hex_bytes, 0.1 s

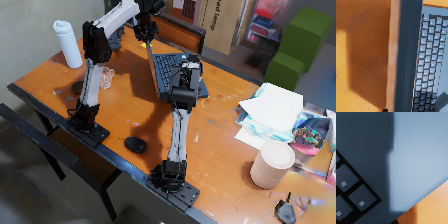R 95 982 886, 1 97 22, 86 10 -49, 0. L -93 782 1052, 3 97 24, 96 -10 25, 8. Camera 1014, 0 77 63, 100 0 0

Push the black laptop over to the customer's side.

87C8178218177E7824FFF7E87E07F3812827733FFF
